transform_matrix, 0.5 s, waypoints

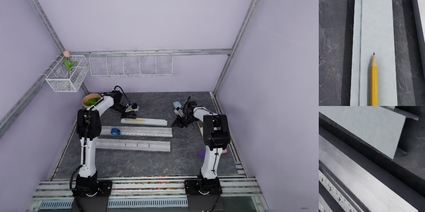R 364 -158 66, 3 75 -66, 14 -65 -74, 0. L 443 112 70, -6 -70 -71, -100 9 -1, 23. Camera -123 -58 877, 63 -1 -77, -1 -100 0
right matrix: 0.990 0.137 0.025 0.364 0.071 -0.654 0.753 -0.158 0.119 -0.744 -0.657 0.066; gripper: 0.000
left matrix: -0.068 -0.996 -0.058 0.443 -0.704 0.089 -0.705 0.112 0.707 -0.008 -0.707 0.070; gripper: 0.023

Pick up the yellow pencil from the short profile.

right matrix: 0.990 0.135 0.027 0.364 0.069 -0.654 0.753 -0.158 0.120 -0.744 -0.658 0.066
left matrix: -0.062 -0.996 -0.062 0.445 -0.707 0.088 -0.702 0.112 0.705 0.001 -0.709 0.029
